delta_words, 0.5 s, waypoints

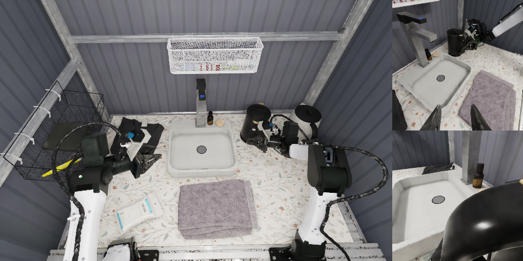R 243 775 604, -91 18 36, 37 1 93, 19. L -137 565 379, 76 35 54, 59 -2 -81, 37. Camera 888, -1 77 64, 100 1 0

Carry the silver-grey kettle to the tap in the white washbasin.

R right 22 up 8 near 3 tipaway 5 tipright 2 open 31 L right 0 close 1
